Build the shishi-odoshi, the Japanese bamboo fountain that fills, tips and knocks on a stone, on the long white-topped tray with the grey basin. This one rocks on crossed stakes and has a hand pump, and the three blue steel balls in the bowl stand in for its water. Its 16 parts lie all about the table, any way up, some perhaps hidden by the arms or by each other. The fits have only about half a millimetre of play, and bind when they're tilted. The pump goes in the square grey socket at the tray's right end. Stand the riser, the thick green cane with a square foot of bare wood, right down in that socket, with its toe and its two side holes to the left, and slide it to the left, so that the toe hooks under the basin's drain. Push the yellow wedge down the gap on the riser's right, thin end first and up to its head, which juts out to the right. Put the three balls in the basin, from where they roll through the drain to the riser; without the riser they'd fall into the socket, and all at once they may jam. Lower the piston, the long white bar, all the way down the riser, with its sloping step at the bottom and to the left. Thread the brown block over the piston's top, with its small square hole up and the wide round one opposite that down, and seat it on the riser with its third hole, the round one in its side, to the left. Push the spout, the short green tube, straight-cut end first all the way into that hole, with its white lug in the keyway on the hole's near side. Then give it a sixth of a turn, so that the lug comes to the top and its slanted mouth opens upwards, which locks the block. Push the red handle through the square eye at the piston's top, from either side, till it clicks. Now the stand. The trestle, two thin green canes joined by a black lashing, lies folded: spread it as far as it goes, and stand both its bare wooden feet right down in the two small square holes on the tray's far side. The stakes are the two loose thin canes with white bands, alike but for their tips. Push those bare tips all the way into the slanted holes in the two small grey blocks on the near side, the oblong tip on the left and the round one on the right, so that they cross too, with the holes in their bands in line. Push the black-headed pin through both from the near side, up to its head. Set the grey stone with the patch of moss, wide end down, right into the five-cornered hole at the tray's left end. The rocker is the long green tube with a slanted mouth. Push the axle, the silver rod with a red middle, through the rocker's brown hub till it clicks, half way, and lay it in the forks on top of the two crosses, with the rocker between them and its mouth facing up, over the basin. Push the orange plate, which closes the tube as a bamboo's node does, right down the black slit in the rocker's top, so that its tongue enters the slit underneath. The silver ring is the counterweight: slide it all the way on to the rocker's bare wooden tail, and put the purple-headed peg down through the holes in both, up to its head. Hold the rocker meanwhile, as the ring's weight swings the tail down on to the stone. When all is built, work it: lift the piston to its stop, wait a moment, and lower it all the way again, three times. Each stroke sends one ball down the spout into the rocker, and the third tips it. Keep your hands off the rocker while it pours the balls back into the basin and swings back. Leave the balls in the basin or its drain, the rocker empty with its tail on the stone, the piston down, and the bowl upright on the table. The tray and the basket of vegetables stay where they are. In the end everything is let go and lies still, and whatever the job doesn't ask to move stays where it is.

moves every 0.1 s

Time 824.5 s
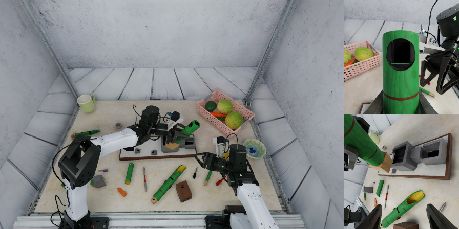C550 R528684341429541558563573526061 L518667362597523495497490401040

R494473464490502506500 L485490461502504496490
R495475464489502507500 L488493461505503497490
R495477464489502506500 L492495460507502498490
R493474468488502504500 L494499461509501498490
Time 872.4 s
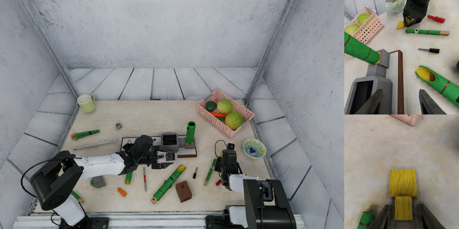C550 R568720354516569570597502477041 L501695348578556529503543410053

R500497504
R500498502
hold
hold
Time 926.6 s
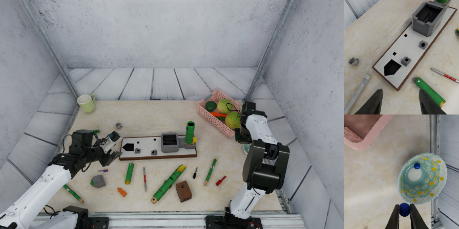C550 R591695366525596514596476487015 L438681352546570555566514426053

R470480500511500498490 L476492499494489498500
R463480498511499499490 L470490501494486497500
R470480499510499499490 L478491500496489497500
R470480499510499500490 L479491498496489497500
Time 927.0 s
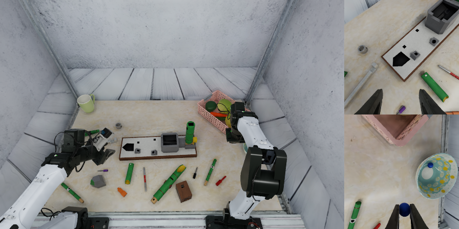C550 R580693366525595520597477491015 L430680353540572557575510435053

R468481497510499501490 L478491498495489497500
R462482494510498501490 L471489500495486497500
R470483496509498501490 L479490499496489497500
R471483496509498501490 L481492498496490497500
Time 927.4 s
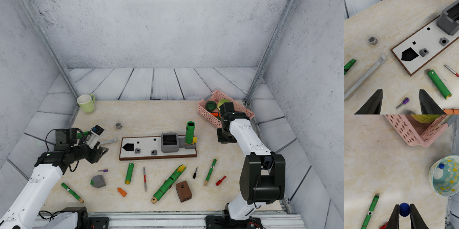C550 R568690365522594526598479495015 L421678353534573559583506445053

R469483495509498502490 L479493498495489496500
R462483494509497502490 L474491499495487496500
R469483495509498502490 L481492499496490497500
R471483495509499503490 L486495499496492497500
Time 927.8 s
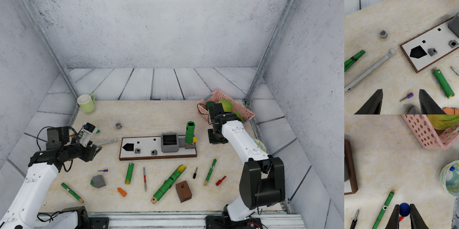C550 R557688365518593531598481501015 L414676353528574561589503455053

R469483494509499503490 L487497498496492497500
R463482494509497504490 L483496499496491497500
R470484495508498504490 L486495500497493497500
R472483496508499504490 L492496500498496498500
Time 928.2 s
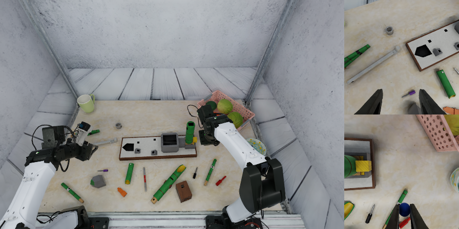C550 R546686363514593535598483506015 L409675353524575561593501462053

R469481496508499505490 L498498499498498498500
R460478496509497506490 L500498499
R468477499510498505490 L500498499
R469476501510499506490 L500497499
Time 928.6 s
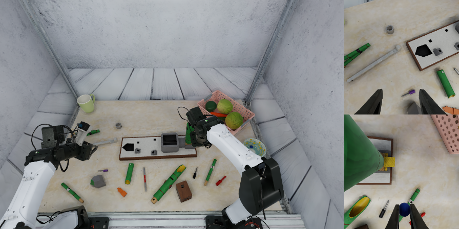C550 R534685360509592537598485512015 L409675353524576560593500463053

R467476502510500507490 L500498500
R461475501510499508490
R468478502509499507490
R469481502507500506490
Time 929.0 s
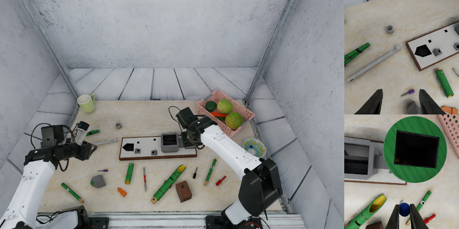C550 R523681359503591542598490516015 L409675353525576560593498464053

R466483502506500506490
R458481501507499507490
R467483501507500507490
R469482501506501507490
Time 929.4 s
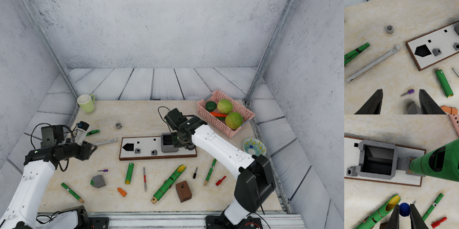C550 R512679358498590543598493520015 L409675353525576560593498464053

R467482502506501508490
R458480503506501509490
R467483501506500507490
R470488505503500506490
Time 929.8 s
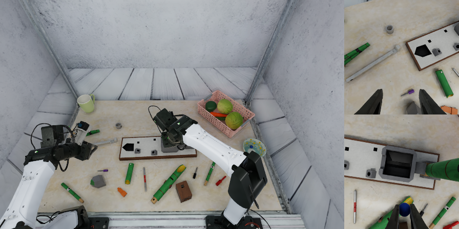C550 R500677358493589544597497523015 L409675353525576560593498464053

R471493509500500505490
R476504519494498503490
R484516524489495502490
R493514516490495501490
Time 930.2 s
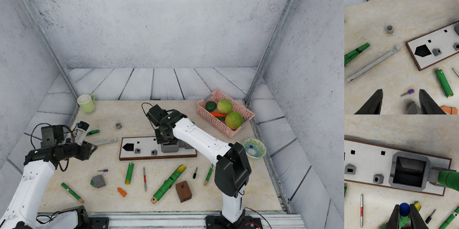C550 R494682364492593537597498524015 L409675353525576560593498464053

R501517517490494501490
R502517516490493501490
R499515517491493502490
R499519516493494502490
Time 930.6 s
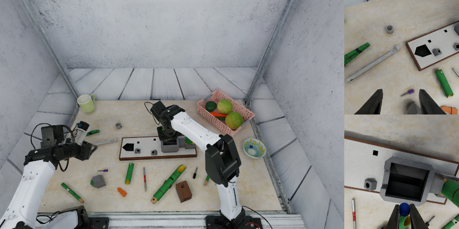C550 R495689369493596526596499527015 L409675353525576560593498464053

R497517511496494503490
R496513508498495503490
R495509509500496504490
R496506508501497504490
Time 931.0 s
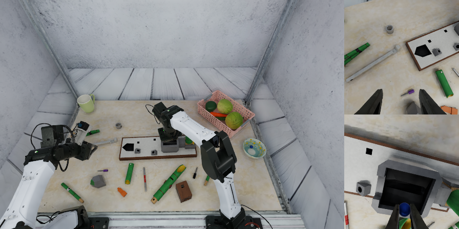C550 R496697371494598520595500531015 L409675353525576560593498464053

R496506508501498504490
R496506506502499503490
R497507505501499502490
R497509504
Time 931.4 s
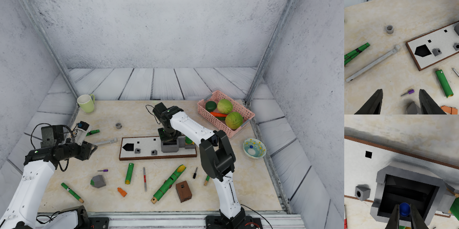C550 R495699372493598520595501532015 L409675353525576560593498464053

R497508504
R498508504502499503490
R498506504502499503490
R498502503502499503490
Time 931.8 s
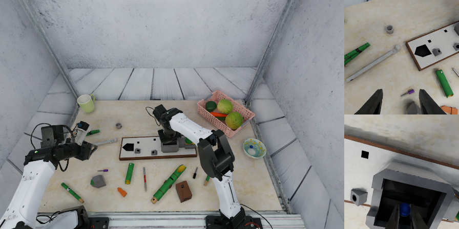C550 R495702373493598519595501532015 L409675353525576560593498464053

R498498504502499503490
R498497504502500503490
R499497503
R499497503
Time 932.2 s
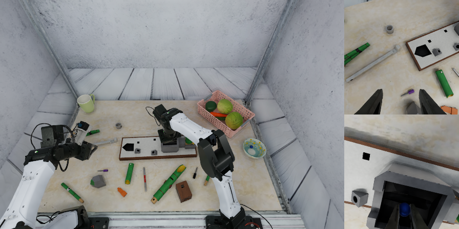C550 R495702373492598520595501532015 L409675353525576560593498464053

R499498502
R499497501
R499496501
R499495501
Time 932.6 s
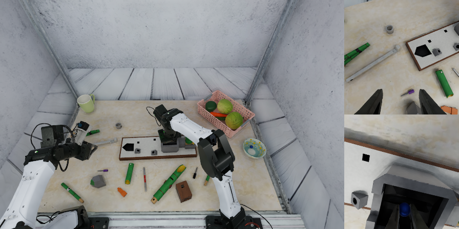C550 R495703373491598520595502532015 L409675353525576560593498464053

R500495500
R500495500
R500495500
R500495500
R500495500
R500495500501500500514
R500496500501500500512
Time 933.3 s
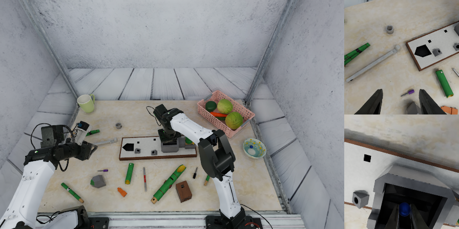C550 R495702374490597521595503532021 L409675353525576560593498464053

R500498500500500500510
hold
hold
hold
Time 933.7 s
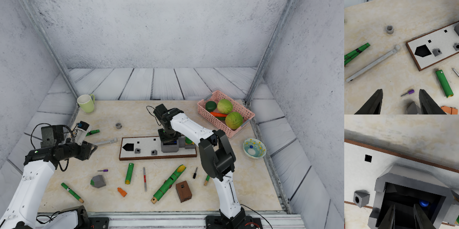C550 R495702374490597521595503532026 L409675353525576560593498464053

hold
hold
hold
hold
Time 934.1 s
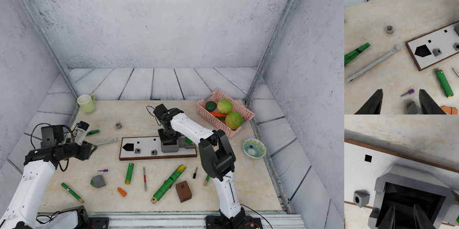C550 R495702374490597521595503532026 L409675353525576560593498464053

hold
R500488498
R501476495501500500500
R501462488505501500500
R501452482508502500500
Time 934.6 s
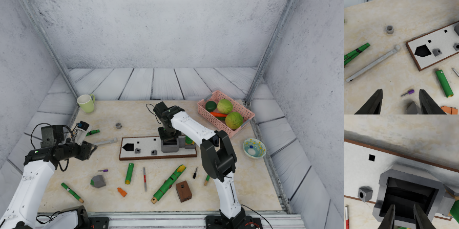C550 R495696373489597523595503532026 L409675353525576560593498464053

R501448476514505501500
R500451472519507502500
R502460471521510503500
R501465476522512505500
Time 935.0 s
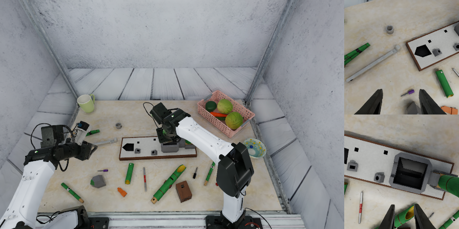C550 R494679362486591539595501531026 L409675353525576560593498464053

R499465483524514508500
R498464485524515510500
R499463486524515512500
R499462487524515514500
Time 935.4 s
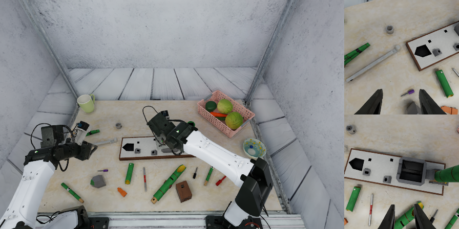C550 R493667354482579559597504524026 L409675353525576560593498464053

R508470491520514512500
R516477494516513509500
R529492502509511502500
R538504506504509497500
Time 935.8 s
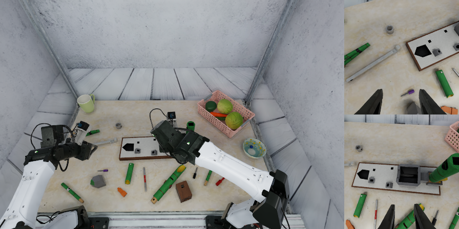C550 R498660350482569570598509517026 L409675353525576560593498464053

R536511508500507494500
R539516509497506491500
R539518508495503489500
R543523506492502488500
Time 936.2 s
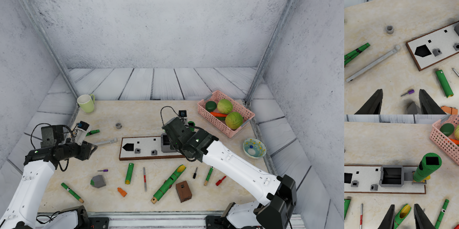C550 R510663354492572569600503509026 L409675353525576560593498464053

R531519502493500490500
R530520501492500491500
R532521501491500492500
R540524502489501491500
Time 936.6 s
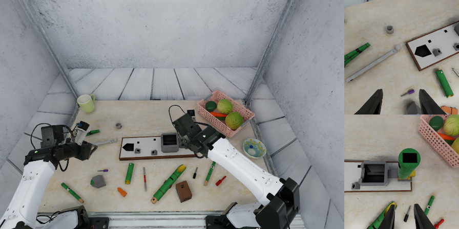C550 R519666356498576565600496507026 L409675353525576560593498464053

R530520500492501492500
R528520499491500493500
R531521500490501494500
R540524502488503493500
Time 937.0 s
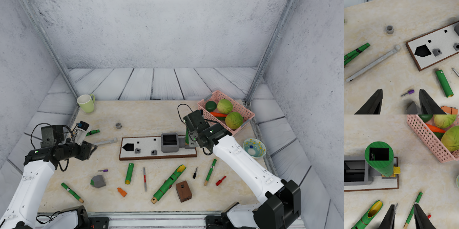C550 R533670358507581558599490502026 L409675353525576560593498464053

R529521501490501495500
R527523500489500495500
R529526501487501496500
R537530502485503495500
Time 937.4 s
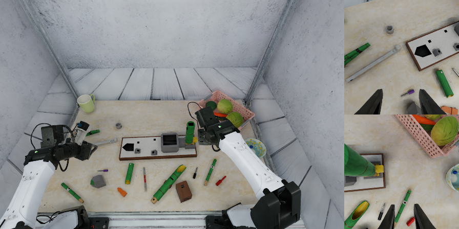C550 R544673359512585551599487498026 L409675353525576560593498464053

R528527501487502496500
R526525500488501498500
R529524501488501499500
R536526503486503499500
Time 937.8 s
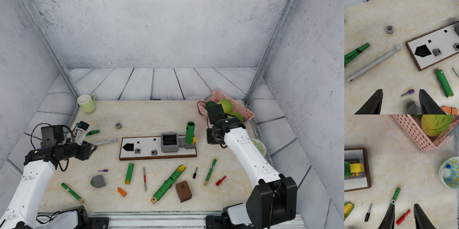C550 R555678360516590541599485494026 L409675353525576560593498464053

R526523502488501499500
R524521503489500501500
R527517505490501502500
R535518508489503503500
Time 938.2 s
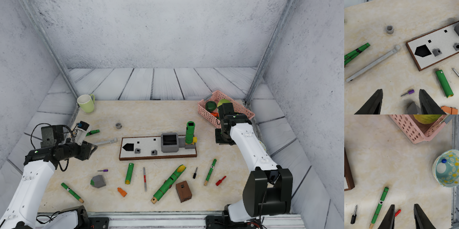C550 R565684361517594530598484491026 L409675353525576560593498464053

R526516506491502502500
R524518504491500503500
R526518504491500504500
R534520507490501505500
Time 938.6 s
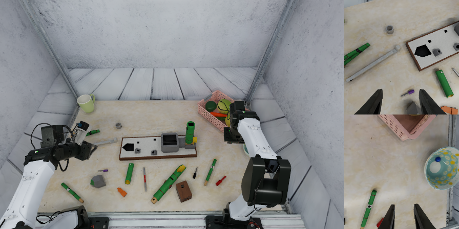C550 R576687363516596522598486488026 L409675353525576560593498464053

R526518505491501504500
R524518504491500506500
R526519504491499507500
R533521506491500508500
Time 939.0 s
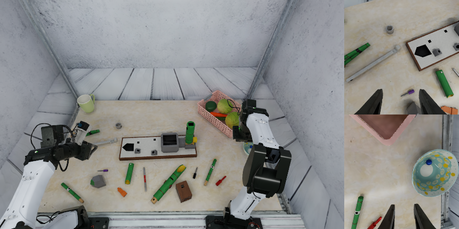C550 R587691366513598516598489485026 L409675353525576560593498464053

R525520502492500506500
R521520501492499507500
R519518501492498508500
R522518504493498509500
